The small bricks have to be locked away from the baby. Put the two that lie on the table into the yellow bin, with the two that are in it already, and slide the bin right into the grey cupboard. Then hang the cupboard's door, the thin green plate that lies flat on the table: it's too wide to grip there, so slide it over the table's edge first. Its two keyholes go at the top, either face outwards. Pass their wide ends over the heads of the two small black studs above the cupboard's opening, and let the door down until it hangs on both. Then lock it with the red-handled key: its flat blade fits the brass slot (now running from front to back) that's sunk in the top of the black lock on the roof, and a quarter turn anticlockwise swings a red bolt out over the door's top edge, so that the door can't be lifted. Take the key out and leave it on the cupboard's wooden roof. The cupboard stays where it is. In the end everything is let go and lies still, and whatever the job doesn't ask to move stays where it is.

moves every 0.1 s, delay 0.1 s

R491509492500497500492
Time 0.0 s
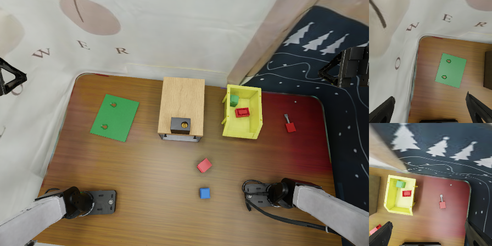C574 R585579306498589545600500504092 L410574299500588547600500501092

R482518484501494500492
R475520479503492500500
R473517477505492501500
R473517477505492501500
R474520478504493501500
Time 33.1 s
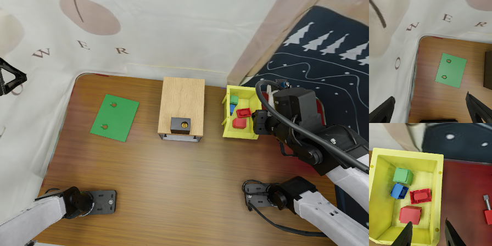C574 R563629299502584554600498499039 L410574299500588547600500501092

R505500498508506501500
R504500499508506501500
R504499500506505501500
R503497501504504500500
R501496503503502500500
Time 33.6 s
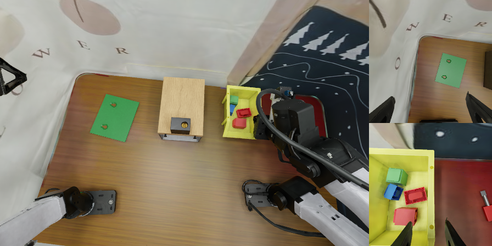C574 R565631297505580560600499493039 L410574299500588547600500501092

R499496503503501500500
R499496503
R499497503
R499497502
R499498501
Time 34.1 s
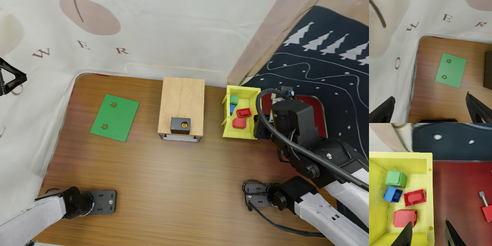C574 R565630297506579561600499491039 L410574299500588547600500501092

hold
hold
hold
R501507506
R501512511
R502517510
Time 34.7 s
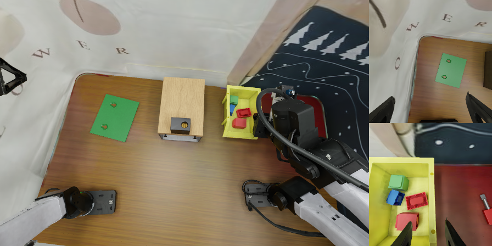C574 R564630299505576564600500491039 L410574299500588547600500501092

R503519507496498499500
R502515504496497499500
R501511504497497500500
R500511504497497500500
R501512504497498500500
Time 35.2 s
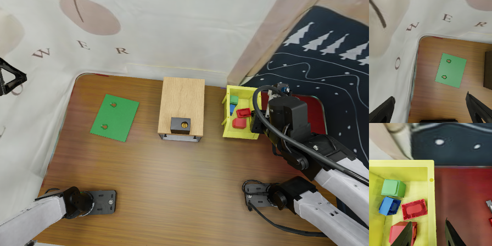C574 R565634303506577564600500491039 L410574299500588547600500501092

R501512503497498500500
R501511503497498500500
R501510503497498500500
R501508501497498500500
R501506499497498500500
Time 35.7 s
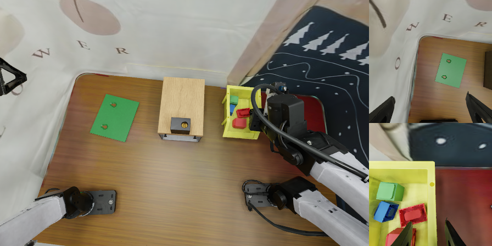C574 R565637305506577564600500491039 L410574299500588547600500501092

R500505499
R500504499
R500504499498498500461
R500504499498498500461
R500504499498499500486
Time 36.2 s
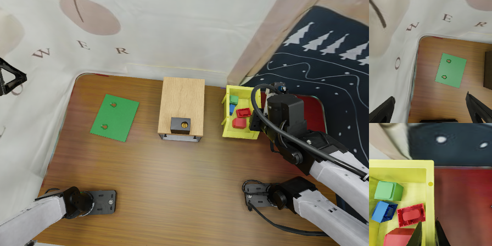C574 R565638305505577563600500492013 L410574299500588547600500501092

R501504498498499499490
R501504498498499499490
R501503498499499499490
R501503498
R501503498
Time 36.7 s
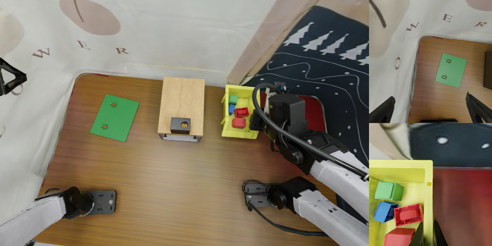C574 R565637305504577563600501492011 L410574299500588547600500501092

R501503498
R501503498
R501503498
R501503498
R501503498
R501502498
R501502498
R501502498
R501503498
R501502498
R501502498
R500494496
R499487494499501499490
R494487482499504499490
R487487474501507500490
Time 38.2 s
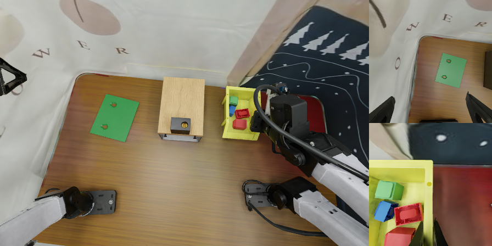C574 R565637304504578562600501493011 L410574299500588547600500501092

R486488477503509502490
R485490475504512503490
R484491471504514504490
R485491473504514505490
R484492472505514507490
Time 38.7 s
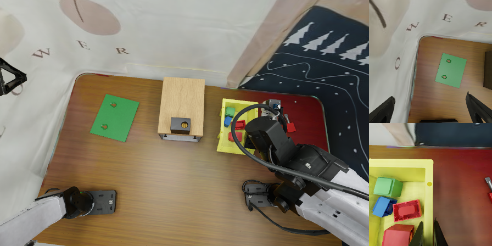C574 R560636290513579560599494487011 L410574299500588547600500501092

R481493469504513508490
R481494474504512508490
R479495473503510510490
R477496468502508510490
R478497474501507511490
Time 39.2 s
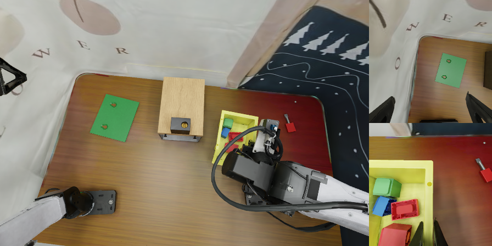C574 R557635277520575563598491480011 L410574299500588547600500501092

R477498472500505512490
R475498467498501512490
R472497462497496512490
R472499458493494513490
R474505451486492514490
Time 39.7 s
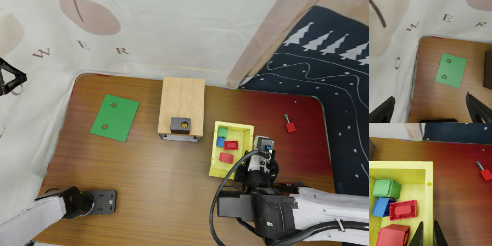C574 R551633269514566573599492489011 L410574299500588547600500501092

R479508449483490511490
R481505458487489508490
R477499466491488509490
R472497473493490509490
R467497475493491508490
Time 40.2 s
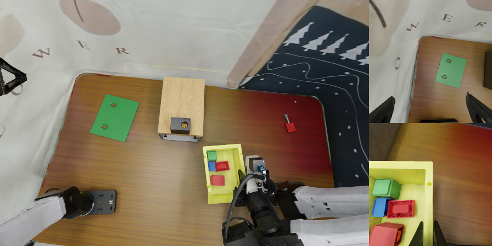C574 R546635255498574567599494509011 L410574299500588547600500501092

R458496481494495508490
R451494485494497507490
R447494493494503506490
R448493501495507505490
R450494504495509505490
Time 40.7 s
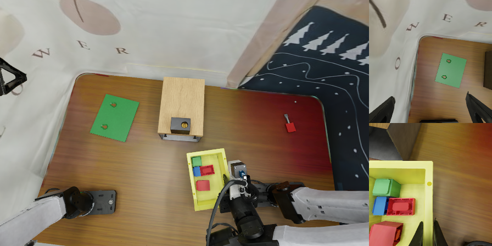C574 R533636252493575566599497514011 L410574299500588547600500501092

R463494501496506505490
R467495501496506506490
R467495501495507506490
R467495502495508506490
R469496501495507507490
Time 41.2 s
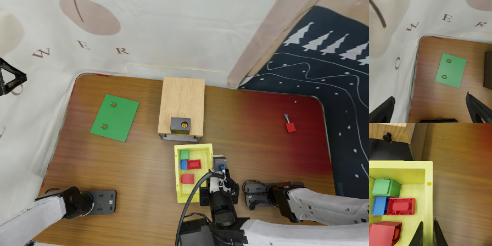C574 R523636256499575567600496506011 L410574299500588547600500501092

R472496499496507507490
R474496498496506507490
R475496498496506508490
R476496498495506508490
R476496499495506508490
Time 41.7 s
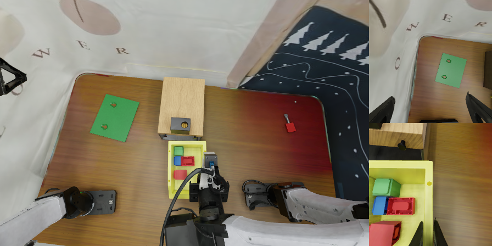C574 R517636258502574567600496501011 L410574299500588547600500501092

R476496499495506508490
R479496497496505508490
R481496496496505508490
R483496496496504508490
R483495495496504508490
